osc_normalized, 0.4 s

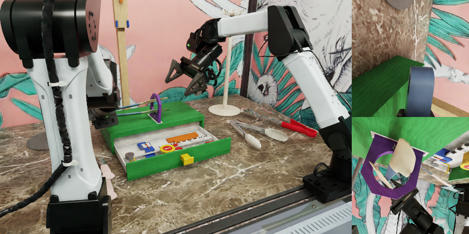R 422 -44 181, -11 79 -60, -93 -29 -22, 93. L 435 210 115, 86 2 -51, 51 9 86, 19. Camera -320 291 410, 84 -37 -38, -40 -91 0

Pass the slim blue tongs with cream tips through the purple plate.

[0.000, 0.000, 0.000, 0.000, 0.000, 0.000, -1.00, 0.006, -0.052, 0.001, 0.000, 0.000, 0.000, 1.00]
